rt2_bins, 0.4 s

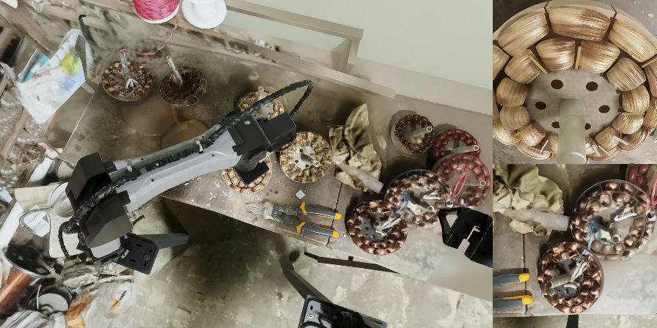R 272 -355 313, 46 1 -89, -2 -100 -2, 93. L 295 49 95, 2 2 -100, -59 -81 -3, 51. Camera 145 -1 762, 23 7 -97, 31 -95 1

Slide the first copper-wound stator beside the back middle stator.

0 128 128 128 128 128 128 0 128 128 128 128 128 127 123
